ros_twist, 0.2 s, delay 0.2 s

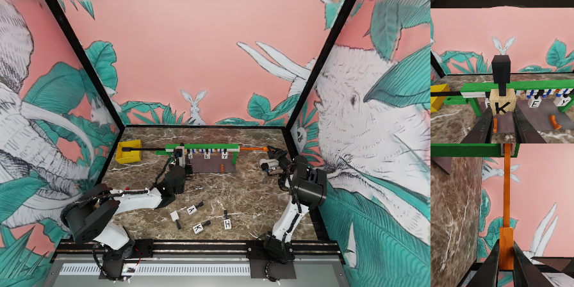R 448 -348 159, 84 55 -1, 1 0 100, 18. L 365 86 208, 99 -3 -12, -2 -100 1, 29. Camera -118 -55 897, 63 -1 -78, 0 -100 1

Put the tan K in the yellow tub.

right_twist: {linear: {x: 0.000, y: 0.000, z: 0.000}, angular: {x: 0.00, y: 0.00, z: 0.00}}
right_gripper: {position: 0.014}
left_twist: {linear: {x: 0.010, y: 0.089, z: 0.066}, angular: {x: -0.05, y: 0.09, z: 0.12}}
left_gripper: {position: 0.025}
